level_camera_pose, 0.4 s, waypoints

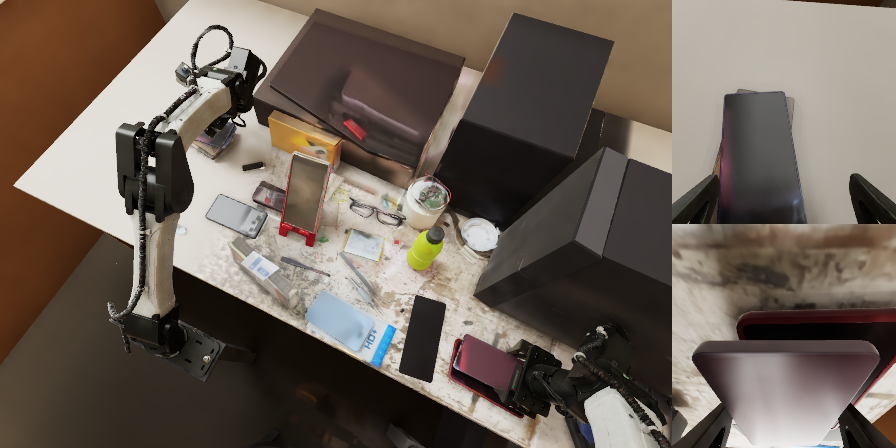R 341 757 4, -19 97 16, -45 6 -89, 74. L -322 693 615, -64 64 42, 48 -9 87, 93. Camera 794, 0 92 40, 100 0 0
R585689251481597516455506411074 L419673404436564542548491587093

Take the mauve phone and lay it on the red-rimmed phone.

R583692248476597511455499410033 L413678402429565528538501592094
